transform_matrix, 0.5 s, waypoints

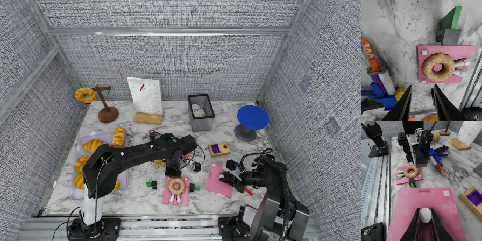R 171 -227 118, 27 81 -53, 95 -32 0, 20. L 210 -23 74, -1 -4 -100, -100 9 1, 40. Camera -128 -44 878, 63 -1 -78, -1 -100 0
right matrix: 0.173 0.946 0.274 0.171 0.497 -0.324 0.805 -0.227 0.851 -0.003 -0.526 0.118; gripper: 0.020
left matrix: -0.094 -0.996 -0.014 0.210 -0.995 0.094 -0.036 -0.023 0.038 0.011 -0.999 0.074; gripper: 0.040

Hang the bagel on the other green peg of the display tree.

right matrix: 0.170 0.946 0.275 0.171 0.498 -0.324 0.805 -0.228 0.850 0.000 -0.526 0.118; gripper: 0.000
left matrix: -0.084 -0.996 0.007 0.210 -0.996 0.084 0.008 -0.017 -0.009 -0.006 -1.000 0.069
